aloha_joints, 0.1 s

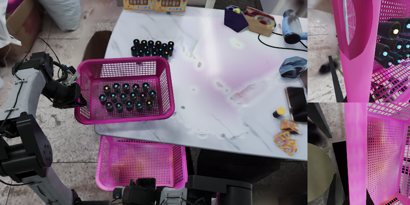R joints 81 98 22 9 15 -13, 88 26 -52, 32 33 -89, 95 -5 32, 11. L joints 13 111 90 -72 28 10, 361 229 117, 5 -47 -88, 5 -88 47, 12. Camera 4 -6 868, 43 -3 -90, -1 -100 3
[0.218, 1.940, 1.567, -1.256, 0.488, 0.168, 0.13, 1.406, 1.705, 0.386, 0.149, 0.268, -0.226, 0.12]

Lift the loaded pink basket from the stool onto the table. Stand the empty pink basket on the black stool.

[0.096, 2.020, 1.588, -1.199, 0.503, 0.078, 0.00, 1.448, 1.959, 0.307, 0.414, 0.452, -0.234, 0.00]
